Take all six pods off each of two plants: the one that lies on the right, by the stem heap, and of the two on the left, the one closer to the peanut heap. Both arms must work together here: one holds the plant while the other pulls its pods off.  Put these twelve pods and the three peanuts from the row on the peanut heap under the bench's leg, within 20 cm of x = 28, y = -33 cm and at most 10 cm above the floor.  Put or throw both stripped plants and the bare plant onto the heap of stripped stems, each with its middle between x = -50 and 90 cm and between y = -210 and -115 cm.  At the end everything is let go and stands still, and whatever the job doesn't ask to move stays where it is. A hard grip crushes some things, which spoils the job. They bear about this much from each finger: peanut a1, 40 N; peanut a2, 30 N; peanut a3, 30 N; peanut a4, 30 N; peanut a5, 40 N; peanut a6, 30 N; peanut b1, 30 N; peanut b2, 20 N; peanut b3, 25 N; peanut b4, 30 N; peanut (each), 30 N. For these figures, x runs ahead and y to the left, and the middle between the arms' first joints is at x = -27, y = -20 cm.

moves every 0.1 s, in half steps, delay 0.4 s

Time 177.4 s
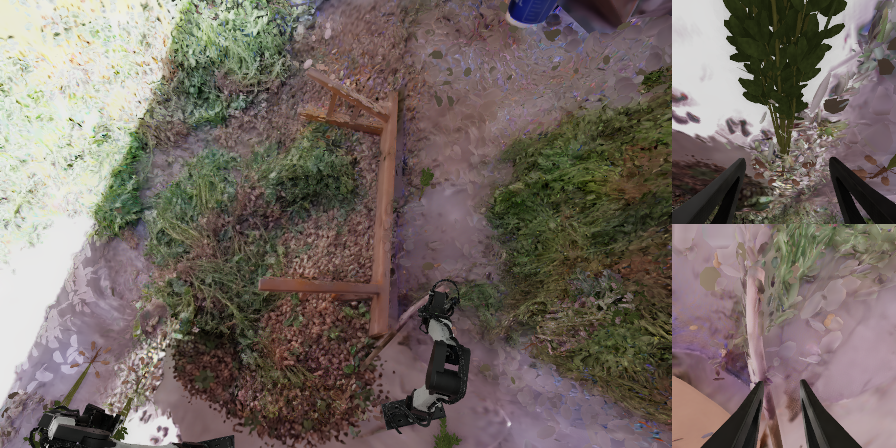C563 R594853333525592531556512418038 L294870247505599512404502529085

R553572464481500508500
R534560472483496506500
R525554477485494506500
R519550480487494506500
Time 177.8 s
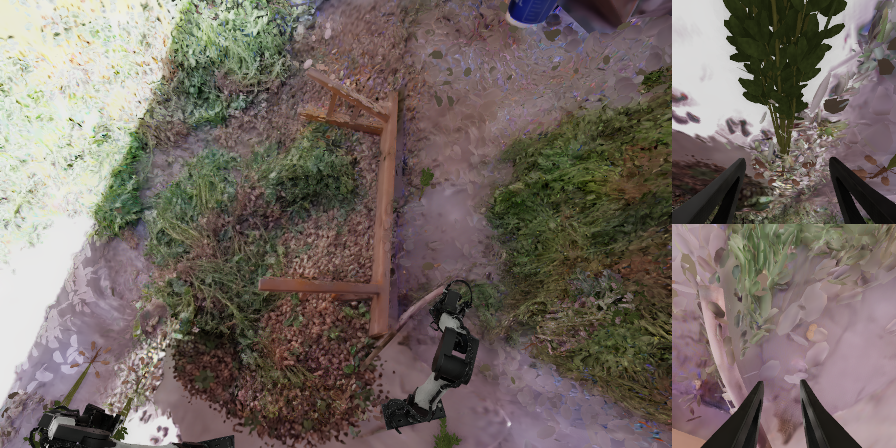C563 R607862330526595520543507410038 L294870247505599512404502529085

R519552476487494506500
R516550472485496506500
R507548473485496506500
R499542478487496506500
